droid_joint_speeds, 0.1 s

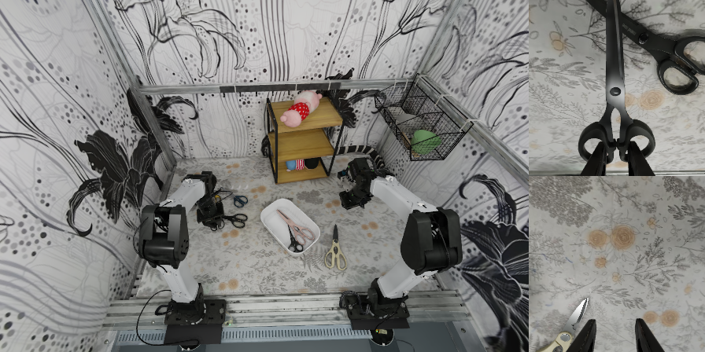R joints 4 95 71 -53 1 -11, 349 -282 117, 25 -1 -97, 26 -96 8, 37. L joints -5 104 74 -68 9 -18, 290 259 84, -12 -12 -98, 25 -97 9, 17. Camera -128 55 874, 65 0 -76, -2 -100 -3

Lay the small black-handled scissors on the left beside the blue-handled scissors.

[0.00, 0.00, 0.00, 0.00, 0.00, 0.00, 0.60, 0.24, 0.12, 0.07, -0.02, -0.07, 0.26, 1.00]
